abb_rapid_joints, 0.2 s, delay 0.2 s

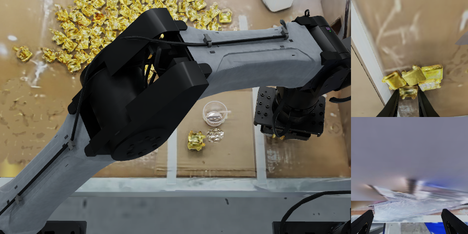R joints -97 93 82 -87 -55 -103, 105 -529 240, 83 -2 -56, -1 -100 4, 94. L joints -65 137 110 -63 0 -54, 195 -169 13, 1 0 -100, -20 -98 0, 28. Camera -114 0 721, 43 1 -90, 1 -100 -1
T_ROB_R: MoveAbsJ [-97.4,93.3,81.7,-86.8,-55.4,-102.8], vmax, fine, tool0;
T_ROB_R: g_MoveTo 94.4;
T_ROB_L: MoveAbsJ [-65.1,137.4,110.4,-62.8,-0.1,-53.8], vmax, fine, tool0;
T_ROB_L: g_MoveTo 28.4;

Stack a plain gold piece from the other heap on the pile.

T_ROB_R: g_MoveTo 94.6;
T_ROB_L: MoveAbsJ [-65.1,137.4,110.4,-62.9,-0.4,-53.8], vmax, fine, tool0;
T_ROB_L: g_MoveTo 10.4;
